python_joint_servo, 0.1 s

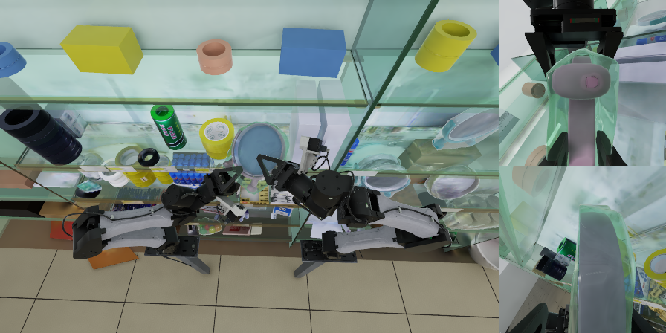R joints 86 52 74 -25 42 54, 128 -53 467, 71 70 -5, 41 -48 -78, 66. L joints -65 54 28 61 5 100, 121 19 415, 27 -79 55, 40 -43 -81, 28. Camera -198 -26 971, 52 3 -86, 4 -100 -2
right.servo_j([1.495, 0.904, 1.296, -0.442, 0.730, 0.935])
right.gripper.move(0.066)
left.servo_j([-1.143, 0.945, 0.482, 1.061, 0.083, 1.745])
left.gripper.move(0.028)

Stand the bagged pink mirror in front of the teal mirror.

right.servo_j([1.485, 0.916, 1.308, -0.439, 0.707, 0.922])
right.gripper.move(0.067)
left.gripper.move(0.000)
